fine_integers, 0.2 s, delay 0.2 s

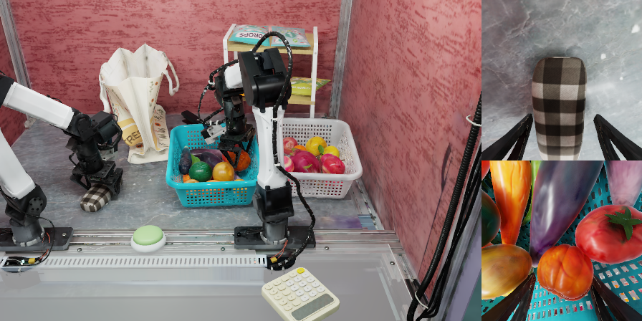R 294 -221 74, -1 -11 -99, 91 -42 4, 77. L 197 171 29, 21 -7 -98, -27 -96 1, 88. Camera -861 -207 761, 86 -1 -52, -1 -100 0
29407,-22109,7413,25738,16396,-1076,7692,19656,17147,2940,30500,-4220,3352,8808

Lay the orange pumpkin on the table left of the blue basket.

29719,-21932,5777,25758,16360,-887,7622,19702,17598,1755,30619,-4163,3525,8688
